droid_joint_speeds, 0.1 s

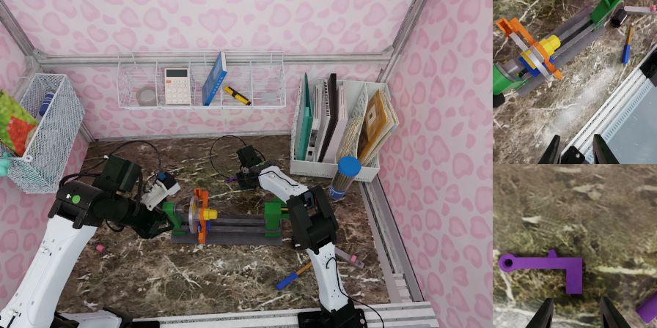R joints 25 130 99 -31 5 8, 498 -82 29, 45 13 -88, 28 -96 0, 44. L joints -24 79 99 -89 23 12, 213 137 301, 13 -48 -87, -67 -68 28, 29. Camera -88 -45 979, 57 -3 -82, -5 -100 0

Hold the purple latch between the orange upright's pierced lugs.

[-0.01, 0.08, 0.04, 0.03, 0.00, -0.01, 0.53, 0.00, 0.00, 0.00, 0.00, 0.00, 0.00, 0.69]
